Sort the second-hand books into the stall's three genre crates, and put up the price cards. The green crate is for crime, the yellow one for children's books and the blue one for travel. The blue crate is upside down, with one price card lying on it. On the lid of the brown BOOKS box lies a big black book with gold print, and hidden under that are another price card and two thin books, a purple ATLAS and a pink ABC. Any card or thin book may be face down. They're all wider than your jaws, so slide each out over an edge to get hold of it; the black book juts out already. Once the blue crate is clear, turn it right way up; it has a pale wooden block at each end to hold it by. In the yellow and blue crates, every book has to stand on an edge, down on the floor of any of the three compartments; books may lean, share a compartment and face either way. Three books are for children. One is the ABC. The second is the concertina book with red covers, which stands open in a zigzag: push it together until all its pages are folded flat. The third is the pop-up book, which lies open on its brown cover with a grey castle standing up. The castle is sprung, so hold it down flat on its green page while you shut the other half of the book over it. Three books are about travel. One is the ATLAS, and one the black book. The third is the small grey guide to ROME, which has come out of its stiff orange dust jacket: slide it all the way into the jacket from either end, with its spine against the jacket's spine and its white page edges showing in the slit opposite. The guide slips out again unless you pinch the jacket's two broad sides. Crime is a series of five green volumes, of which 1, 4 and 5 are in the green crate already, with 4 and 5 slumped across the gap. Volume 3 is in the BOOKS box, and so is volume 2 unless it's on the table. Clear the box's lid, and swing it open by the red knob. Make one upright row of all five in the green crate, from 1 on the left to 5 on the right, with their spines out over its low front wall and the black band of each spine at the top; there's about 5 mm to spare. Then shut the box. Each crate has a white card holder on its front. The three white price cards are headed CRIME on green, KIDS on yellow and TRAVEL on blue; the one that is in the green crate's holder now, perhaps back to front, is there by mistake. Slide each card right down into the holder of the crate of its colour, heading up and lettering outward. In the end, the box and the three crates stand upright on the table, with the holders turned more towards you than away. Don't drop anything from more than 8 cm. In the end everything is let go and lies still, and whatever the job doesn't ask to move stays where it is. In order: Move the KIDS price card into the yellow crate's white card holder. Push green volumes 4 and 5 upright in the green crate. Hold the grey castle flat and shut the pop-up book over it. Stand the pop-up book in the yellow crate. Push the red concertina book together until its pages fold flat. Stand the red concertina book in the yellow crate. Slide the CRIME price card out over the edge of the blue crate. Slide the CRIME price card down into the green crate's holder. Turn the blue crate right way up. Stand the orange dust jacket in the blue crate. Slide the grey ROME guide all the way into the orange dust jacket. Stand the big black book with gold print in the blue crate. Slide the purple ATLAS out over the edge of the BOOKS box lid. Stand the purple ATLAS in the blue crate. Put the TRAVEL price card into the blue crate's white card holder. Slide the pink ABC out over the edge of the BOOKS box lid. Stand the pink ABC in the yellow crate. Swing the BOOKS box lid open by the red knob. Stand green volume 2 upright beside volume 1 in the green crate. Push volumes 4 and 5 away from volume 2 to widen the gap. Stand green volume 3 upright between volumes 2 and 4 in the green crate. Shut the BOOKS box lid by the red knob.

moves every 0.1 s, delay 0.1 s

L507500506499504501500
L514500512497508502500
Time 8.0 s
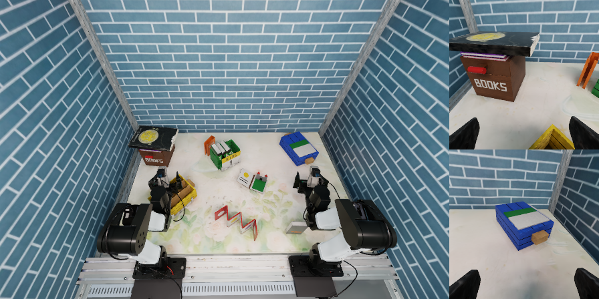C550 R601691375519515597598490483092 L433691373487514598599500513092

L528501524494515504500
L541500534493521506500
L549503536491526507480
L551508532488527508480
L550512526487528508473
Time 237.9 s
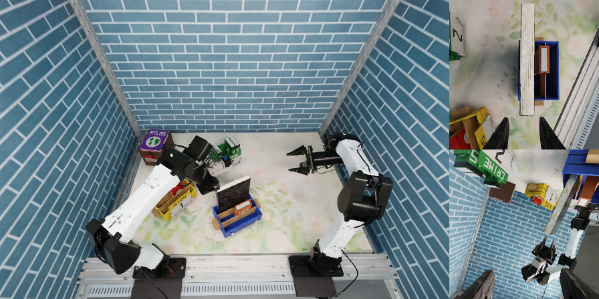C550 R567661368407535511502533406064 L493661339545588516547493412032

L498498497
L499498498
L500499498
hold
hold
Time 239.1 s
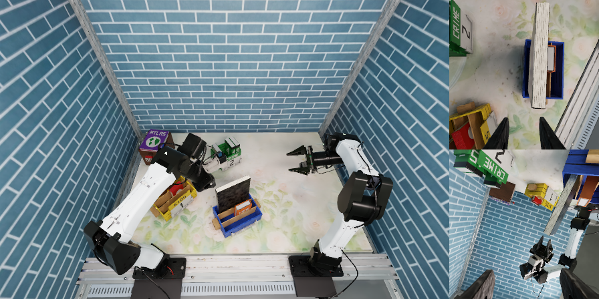C550 R567661368407535511502533406064 L488660344545587520553493415032

L461504575504477501500
L455509574504477501490
L451511573504478500492
L446511571505479499489
L445510570505479499493
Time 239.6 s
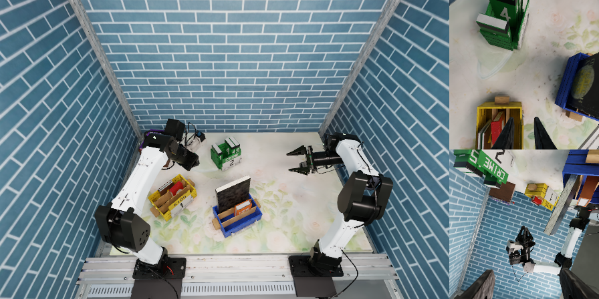C550 R567661368407535511502533406064 L469663370537586535576494435020

L443510568507481498491
L442509566508482497494
L439510563509483496494
L438509563510484496500
L437508561512485496494
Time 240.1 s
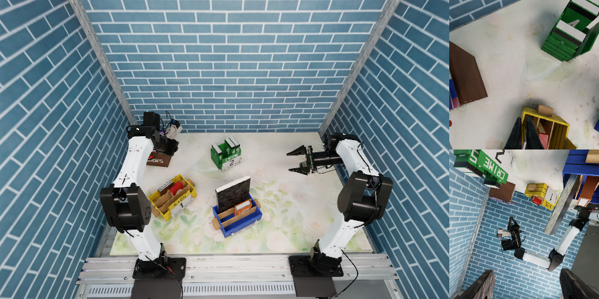C550 R567661368407535511502533406064 L443668392528583548590495457005

L436508560513486496500
L437507554514488496500
L438506551514489497500
L444505544514491498500
L450504540513492499500
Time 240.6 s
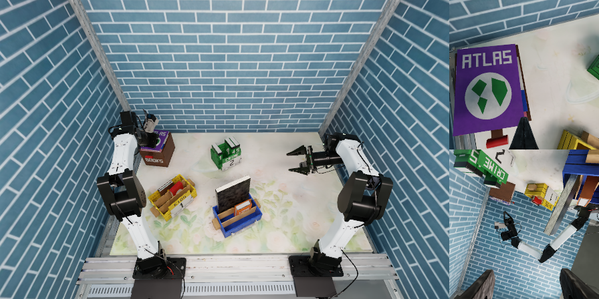C550 R567661368407535511502533406064 L416673409520575563596496474000

L458503534512493499500
L462504531511494500500
L464506528510495500500
L464509527509495500500
L469512526507495500500
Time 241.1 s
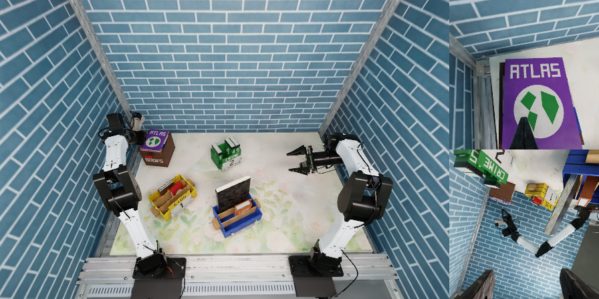C550 R567661368407535511502533406064 L399675418514568572598499482000

L474514524506495500500
L484511519504497500500
L491506515504498500500
L494502512503499500500
L495501511503499500500
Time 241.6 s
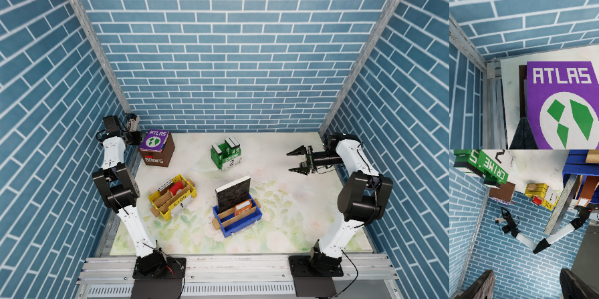C550 R567661368407535511502533406064 L392679422511565575599500485000

L496502510
L496505509
L497506507
L498505504
L499501502
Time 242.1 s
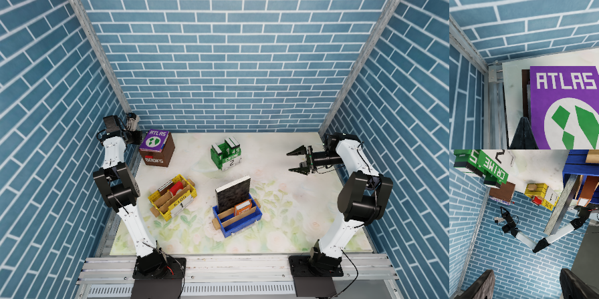C550 R567661368407535511502533406064 L392679424511564576599500486000

L499497501
L499497501
hold
hold
hold
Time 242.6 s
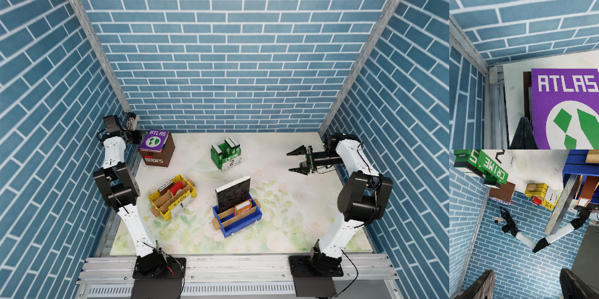C550 R567661368407535511502533406064 L391679425511563577599500486000

L500502499
L501502499
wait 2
L502506504
L503510507500501500500
L504512509500502500500
L504511510
L504507510
L504503509501502500500
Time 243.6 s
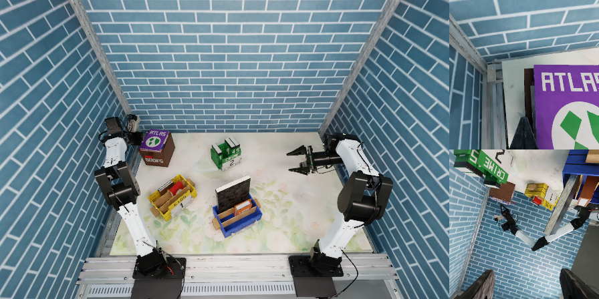C550 R567661368407535511502533406064 L391683426511564576599499486000

L505500508502503501500
L505502507
L506505505
L506505504
L506505503
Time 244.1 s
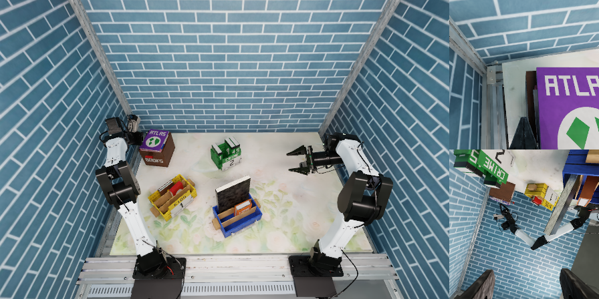C550 R567661368407535511502533406064 L390684428511563577599499486000

L506505502
L506506501
L507507501
L506507501
L506507500
L503506499
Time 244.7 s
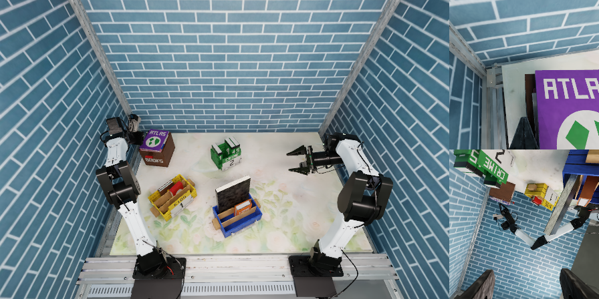C550 R567661368407535511502533406064 L391684429512562577599500485000

L501503499
hold
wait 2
L499499500500499500526
L499499500500499500526
L499499500500499500518
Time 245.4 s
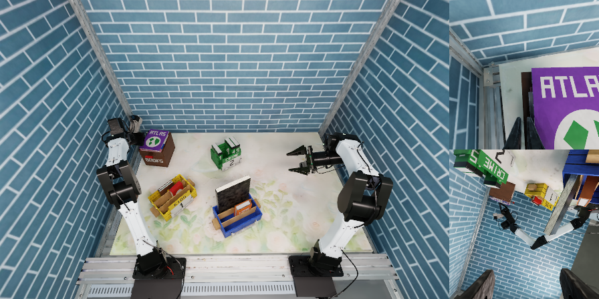C550 R567661368407535511502533406064 L392686428513563577599500484007

hold
hold
hold
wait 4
L500500499499500499540
L499500499499500500540
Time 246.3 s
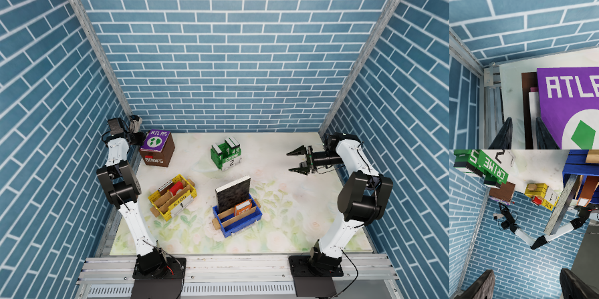C550 R567661368407535511502533406064 L392686429513563577599500484025

L500500499499500499540
L500499500500500500524
L500499500500500500516
hold
hold
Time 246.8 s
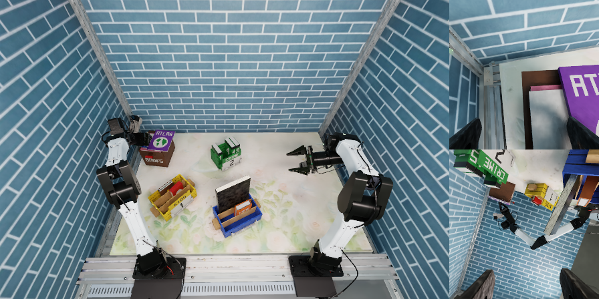C550 R567661368407535511502533406064 L392686428512563576599500484088

hold
hold
L500499500500500500480
L500498500500500500480
L500498501501500500489
L499497501
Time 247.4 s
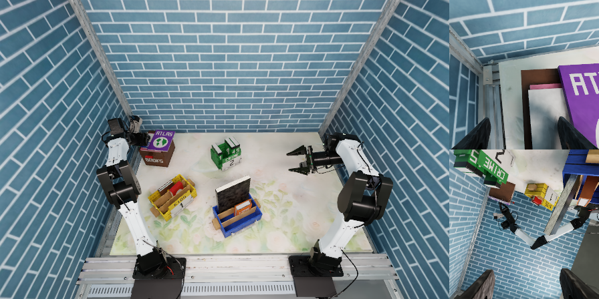C550 R567661368407535511502533406064 L392686428513564576599499484069

L499497502
L499497502
L499490501
L499483501
L500479501
L501479500
L501489497
L502498496497500499500
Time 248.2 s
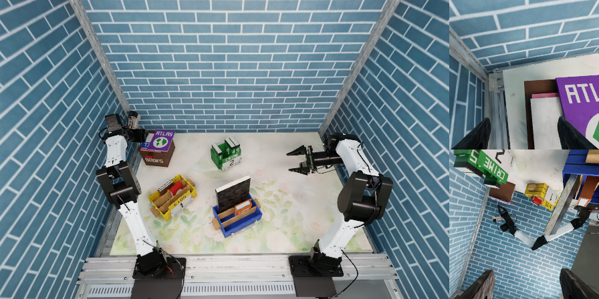C550 R567661368407535511502533406064 L391679429512561578599502484069

L502505496496500498500
L502505497497500499500
L501504498
L501505498
L501505498
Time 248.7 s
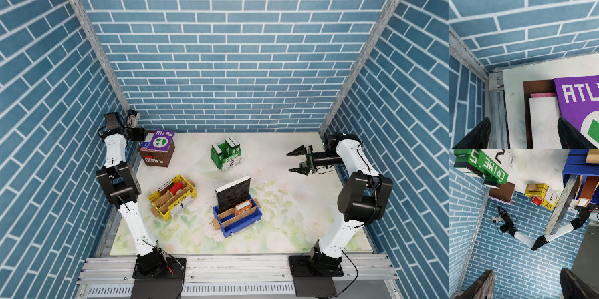C550 R567661368407535511502533406064 L391678429512562577599501484069

L501504499
L501504499
L500504499
L500503500
L500503500
L500503500
L500503500
L500503500
L500502500
hold
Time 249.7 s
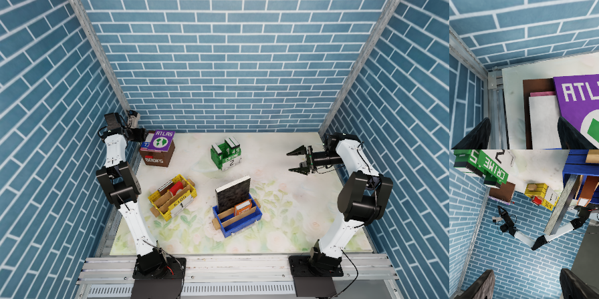C550 R567661368407535511502533406064 L392678429512563577599500484069

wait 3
L505495505502500505500
L509490510505501511500
L514484515508501518500
L517474520512501524500
L515464520514501526500
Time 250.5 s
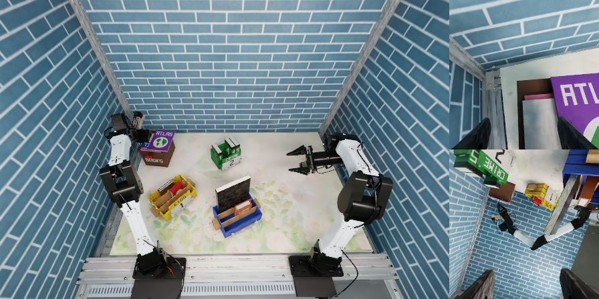C550 R567661368407535511502533406064 L396683431508565576598507483069

L511453518517500527500
L509454514516499526500
L508453511515497526500
L509453510515497525494
L511454509515497525494
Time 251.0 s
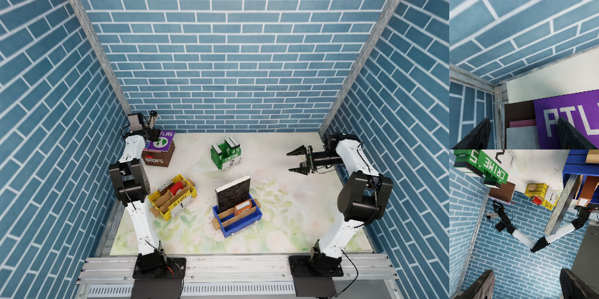C550 R567661368407535511502533406064 L404681437494559581592535482068

L512454508515496524492
L511453506515495524495
L512453504515495524494
L512453502516494524500
L513453500516494523494
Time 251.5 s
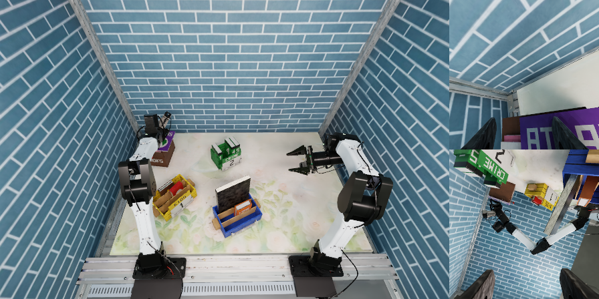C550 R567661368407535511502533406064 L411680440480551584580557484058

L513453499516493523495
L514454496515492522493
L514454493515491522500
L514455490515491521493
L514457487514490520495
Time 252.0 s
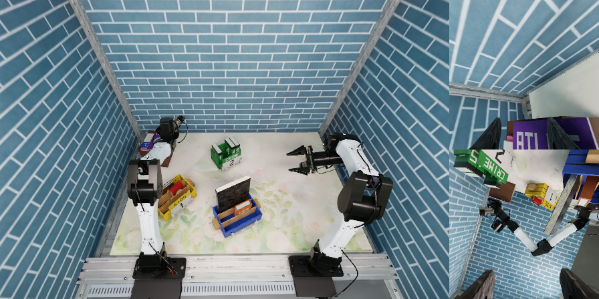C550 R567661368407535511502533406064 L422679440464536586560579492047

L514460485514490519494
L513461483514489517500
L512462480513489516494
L511463479513489515495
L515469470512487516500
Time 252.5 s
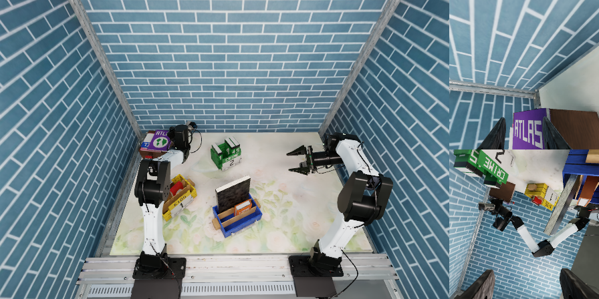C550 R567661368407535511502533406064 L432680435452523585540591498037

L520473463511486518500
L517483453508482519500
L511488448506480519500
L493493446504476517500
L479500446501474515500
